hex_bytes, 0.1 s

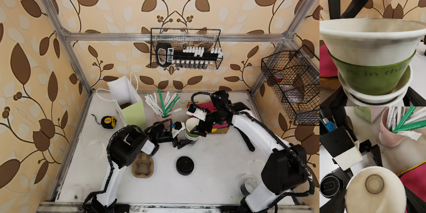R 171 710 449, -59 78 21, 36 1 93, 87. L 150 797 441, 98 10 16, 16 -2 -99, 79. Camera 887, 0 78 62, 100 0 0

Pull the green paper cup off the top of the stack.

8558067888008008001B38008008008008008002D1
